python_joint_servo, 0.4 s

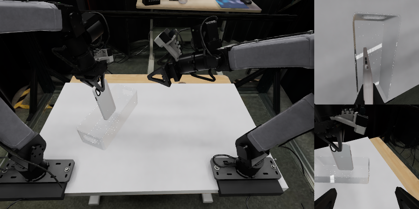R joints 30 73 43 0 -35 -19, 270 -40 196, 32 85 -42, 93 -36 -1, 91. L joints -27 85 70 -65 13 -6, 238 149 140, 2 -25 -97, -38 -90 23, 8. Camera -263 -19 556, 71 -4 -70, -3 -100 3
right.servo_j([0.518, 1.280, 0.748, -0.003, -0.606, -0.332])
right.gripper.move(0.091)
left.servo_j([-0.475, 1.492, 1.213, -1.143, 0.231, -0.105])
left.gripper.move(0.008)

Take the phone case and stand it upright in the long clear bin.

right.servo_j([0.518, 1.278, 0.748, -0.003, -0.611, -0.332])
right.gripper.move(0.092)
left.servo_j([-0.467, 1.461, 1.203, -1.158, 0.224, -0.081])
left.gripper.move(0.000)
